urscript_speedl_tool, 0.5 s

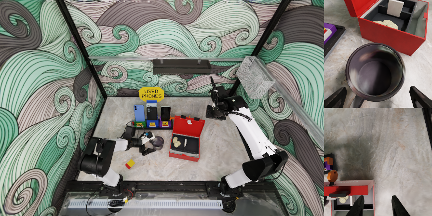R 298 623 459, 9 90 43, 98 1 -22, 40. L -57 844 378, 83 53 17, 24 -6 -97, 93. Camera 894, 1 77 64, 100 -1 0

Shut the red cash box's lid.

speedl(in_tool([-0.038, -0.105, -0.010, 0.04, -0.08, -0.08]), a=5) # right
rq_move(125) # right
speedl(in_tool([0.013, -0.001, -0.050, 0.05, -0.04, -0.05]), a=5) # left
rq_move(0) # left
